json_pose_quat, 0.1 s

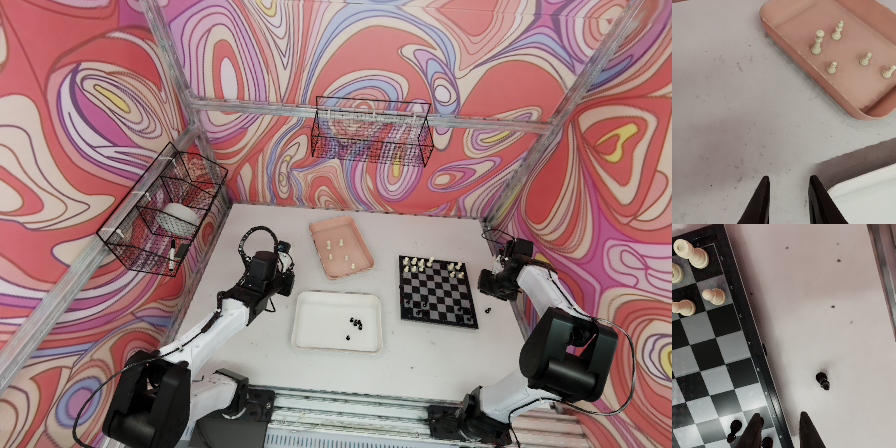R 345 -414 100, 27 -8 -96, -33 -94 -2, 22. L 336 218 134, 73 -19 -66, -25 -97 0, 22. Camera -93 53 882, 65 3 -76, 7 -100 3
{"right": {"position": [0.345, -0.414, 0.100], "rotation": [0.015, 0.975, -0.167, 0.143], "gripper": 0.022}, "left": {"position": [0.336, 0.218, 0.134], "rotation": [0.053, 0.904, -0.114, 0.409], "gripper": 0.022}}

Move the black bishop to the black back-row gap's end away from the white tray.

{"right": {"position": [0.326, -0.435, 0.098], "rotation": [0.030, 0.968, -0.195, 0.157]}, "left": {"rotation": [0.054, 0.904, -0.114, 0.410], "gripper": 0.023}}
